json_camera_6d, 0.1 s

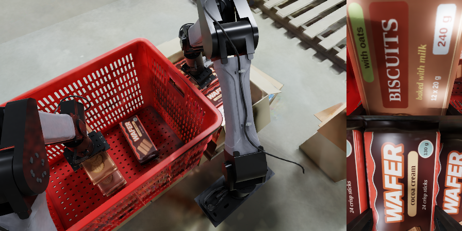R 107 -143 895, 24 33 91, 62 67 -41, 81. L -269 131 735, -8 40 91, 79 -53 31, 76. Camera 911, 0 -50 -87
{"right": {"position": [0.107, -0.143, 0.895], "rotation": [0.749, -0.661, 0.046, 0.619, 0.672, -0.407], "gripper": 0.081}, "left": {"position": [-0.269, 0.131, 0.735], "rotation": [-0.606, -0.746, 0.274, 0.791, -0.530, 0.305], "gripper": 0.076}}

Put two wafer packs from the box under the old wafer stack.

{"right": {"position": [0.107, -0.143, 0.895], "rotation": [0.748, -0.662, 0.046, 0.619, 0.672, -0.407], "gripper": 0.080}, "left": {"position": [-0.268, 0.133, 0.736], "rotation": [-0.608, -0.743, 0.279, 0.790, -0.532, 0.305], "gripper": 0.072}}
